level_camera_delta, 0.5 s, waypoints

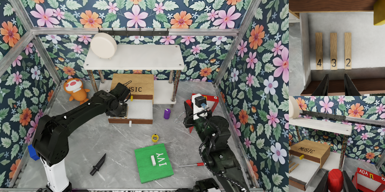R 189 549 423, -26 6 96, 96 -11 27, 23. L -127 751 512, 5 92 39, 100 -3 -6, 28. Camera 883, 1 76 65, 100 -1 0

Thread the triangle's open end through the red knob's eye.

R610492576514538510490 L495502507505498503501
